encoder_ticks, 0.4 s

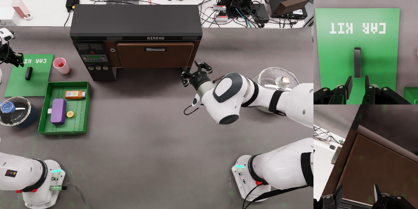R joints 25 -15 16 -149 -126 151 -56, 451 -192 307, 90 24 -38, -37 87 -32, 60. L joints -11 29 34 -109 -22 132 34, 589 743 126, 1 -2 -100, 2 -100 2, 27. Camera -57 0 1049, 39 -4 -92, -3 -100 3
2334,1874,2233,354,612,3770,1415,60,1923,2379,2438,809,1793,3553,2431,27

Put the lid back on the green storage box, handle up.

2334,1874,2233,354,612,3770,1415,60,1935,2415,2436,848,1786,3544,2442,28
